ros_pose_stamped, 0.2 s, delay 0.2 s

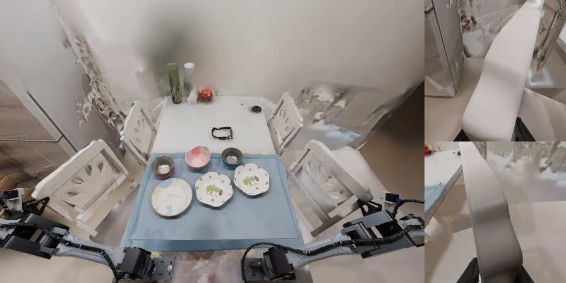R 235 -685 106, 93 12 -35, 8 -99 -14, 34. L 235 726 104, 92 -11 -36, -5 -98 17, 37. Camera -118 -12 870, 68 0 -73, 0 -100 1
right_pose: {position: {x: 0.2346, y: -0.6852, z: 0.1055}, orientation: {x: -0.821, y: 0.007, z: -0.566, w: 0.079}}
right_gripper: {position: 0.0341}
left_pose: {position: {x: 0.2351, y: 0.7257, z: 0.1038}, orientation: {x: 0.825, y: 0.028, z: 0.557, w: 0.084}}
left_gripper: {position: 0.0375}

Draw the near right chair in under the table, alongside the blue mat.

right_pose: {position: {x: 0.2344, y: -0.6830, z: 0.1055}, orientation: {x: -0.823, y: 0.017, z: -0.561, w: 0.090}}
right_gripper: {position: 0.0000}
left_pose: {position: {x: 0.1678, y: 0.7503, z: 0.1291}, orientation: {x: 0.817, y: 0.095, z: 0.568, w: 0.037}}
left_gripper: {position: 0.0000}
